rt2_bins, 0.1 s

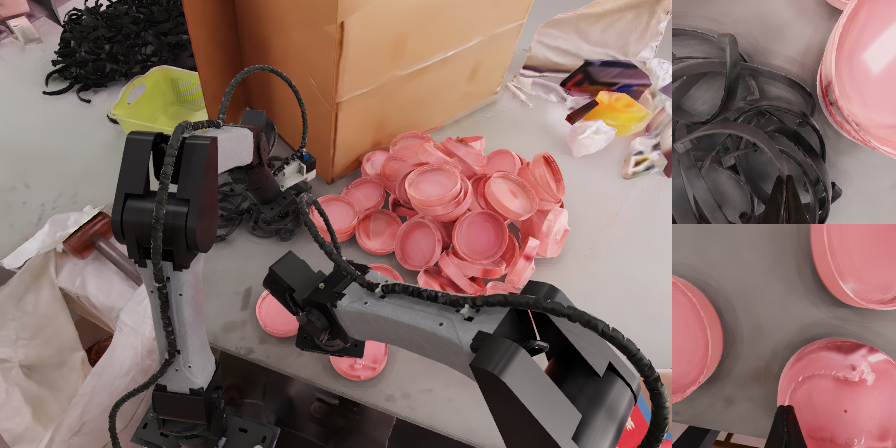R 187 83 48, 29 6 -96, 13 -99 -2, 2. L 424 267 43, 27 -19 -94, -55 -84 1, 3. Camera -109 -8 717, 61 18 -77, 29 -96 0

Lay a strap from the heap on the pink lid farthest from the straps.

0 128 127 129 128 128 129 195 123 125 134 127 133 128 255
